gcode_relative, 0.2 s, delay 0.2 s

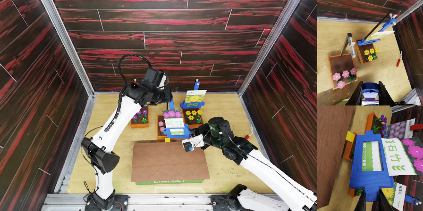R 266 -106 237, 60 51 -61, 57 26 78, 20. L 398 7 344, 51 -53 -68, -26 -85 46, 26. Camera -116 53 914, 63 0 -78, 0 -100 0

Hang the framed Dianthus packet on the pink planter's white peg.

T1 G91 G1 X0.0 Y-1.0 Z-1.1 A0.0 B0.0 C0.0 S45.0
T2 G91 G1 X0.0 Y0.0 Z0.0 A0.1 B-0.1 C-0.1 S14.9
